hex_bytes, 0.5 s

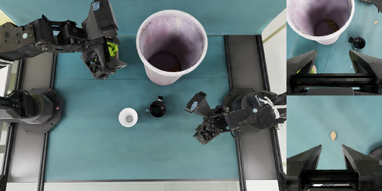R 245 731 38, -7 100 -2, 67 7 74, 38. L -59 472 228, 64 74 18, 27 1 -96, 63. Camera 848, 1 98 22, 100 -1 0

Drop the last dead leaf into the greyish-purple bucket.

75B7C69657AE7E38096A7800800800800800800000
